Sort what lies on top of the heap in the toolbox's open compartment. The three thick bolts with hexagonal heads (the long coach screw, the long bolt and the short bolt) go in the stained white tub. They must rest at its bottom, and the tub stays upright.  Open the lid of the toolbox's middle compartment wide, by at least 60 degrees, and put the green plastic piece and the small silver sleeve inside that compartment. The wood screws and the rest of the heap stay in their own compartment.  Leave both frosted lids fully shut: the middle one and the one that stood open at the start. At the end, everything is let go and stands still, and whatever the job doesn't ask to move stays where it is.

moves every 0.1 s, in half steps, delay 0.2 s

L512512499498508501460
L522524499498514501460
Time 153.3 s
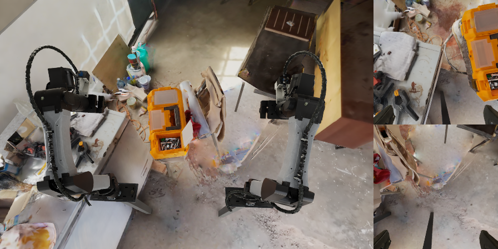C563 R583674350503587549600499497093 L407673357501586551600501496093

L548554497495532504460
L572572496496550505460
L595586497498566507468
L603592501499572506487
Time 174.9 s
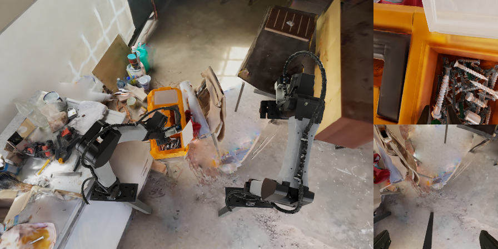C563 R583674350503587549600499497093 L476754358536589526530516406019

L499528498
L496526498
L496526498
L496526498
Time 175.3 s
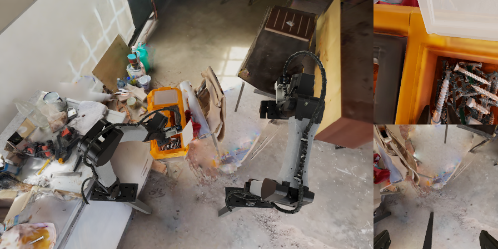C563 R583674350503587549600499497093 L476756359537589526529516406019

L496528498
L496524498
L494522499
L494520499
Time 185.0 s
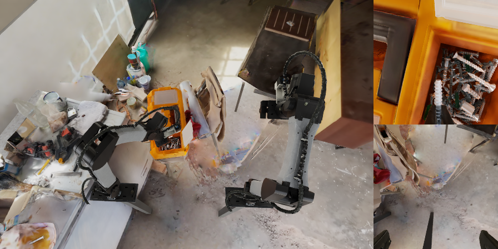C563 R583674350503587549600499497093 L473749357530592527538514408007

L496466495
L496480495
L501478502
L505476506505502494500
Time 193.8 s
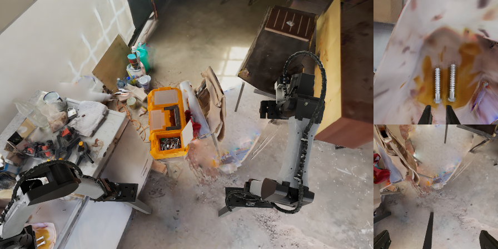C563 R583674350503587549600499497093 L345729232470594484452499588017

L551418572508500491500
L537446583508520494495
L517456590506540501495
L500470607503560508494
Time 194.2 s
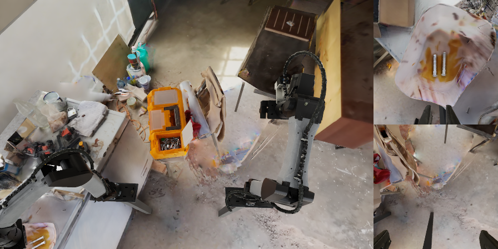C563 R583674350503587549600499497093 L351714240472595486452499588015

L488482628504576512495
L487496647507584512495
L488500651508586514495
L494496646509586516500
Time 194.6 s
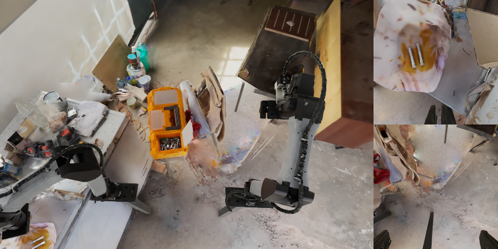C563 R583674350503587549600499497093 L351712257466594497482497598004

L499492643510586517500
L507488640512586519500
L516488638513586518500
L524486636515588516500
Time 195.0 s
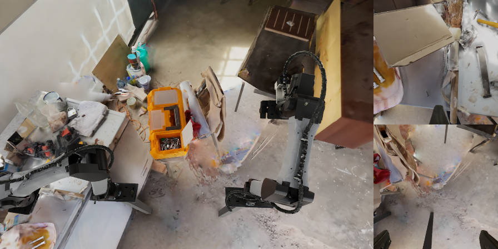C563 R583674350503587549600499497093 L350713278464592515524494597000

L530486635516588515500
L539486633518588514500
L545486631518586511500
L553484628518586511500
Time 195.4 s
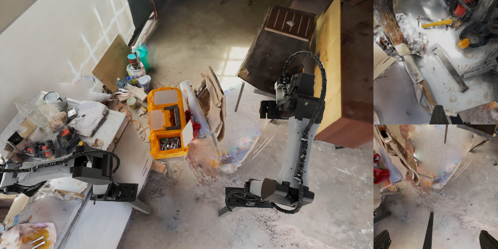C563 R583674350503587549600499497093 L353713298470589534563492577000

L558484624520586510500
L564486619520586507500
L568490619521586504500
L573492615522586503500
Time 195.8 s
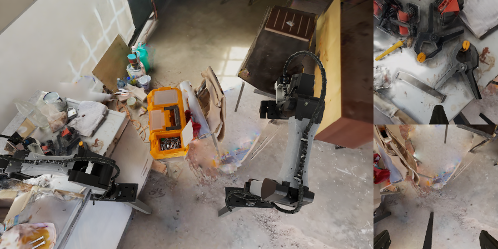C563 R583674350503587549600499497093 L361712316484586549590492543000

L576490615524584502500
L581488612526584501500
L585488611526584501500
L590486610527584500500
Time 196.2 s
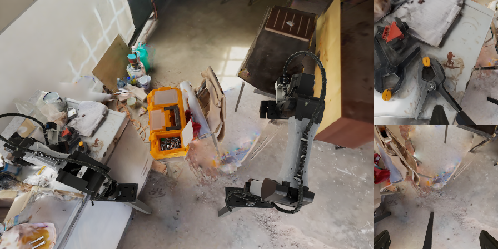C563 R583674350503587549600499497093 L372714333509583556599489501000

L592482611528582501500
L601486609529582498500
L607490607529582496500
L618500599530582493500
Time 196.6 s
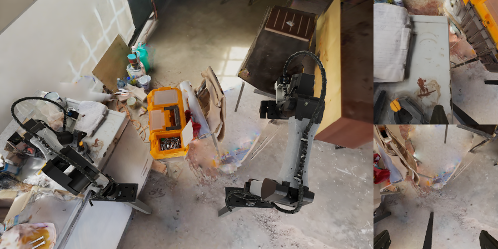C563 R583674350503587549600499497093 L387717349534579551590488458000

L625508594528580491500
L637520583529580488500
L644528580528580487500
L648536572526578485500
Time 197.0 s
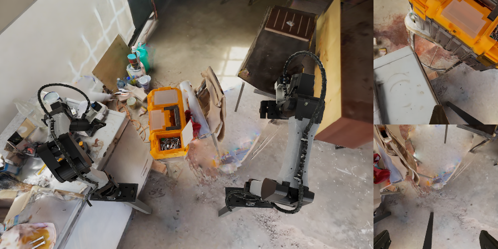C563 R583674350503587549600499497093 L407722363556574536563489423000

L651542569527576482500
L631546559525566484500
L611548549522554483500
L581556535519534486500
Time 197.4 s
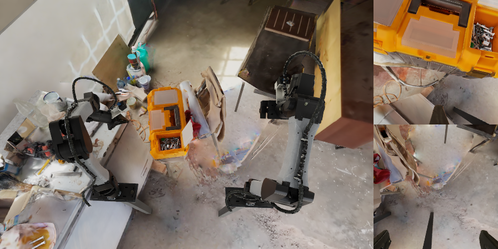C563 R583674350503587549600499497093 L430734372570570513527491404000

L560564527515518486500
L543562521513508488500
L535564514509504488500
L530550510506502488500
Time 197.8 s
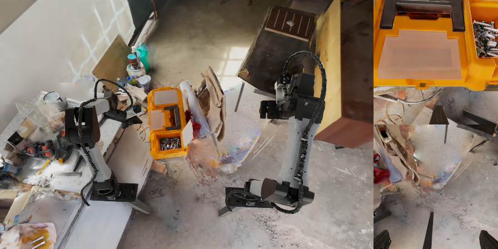C563 R583674350503587549600499497093 L440746375573568507513496401000

L527536510504500489500
L522516509503500488500
L518502504502500489500
L516494501500502487500
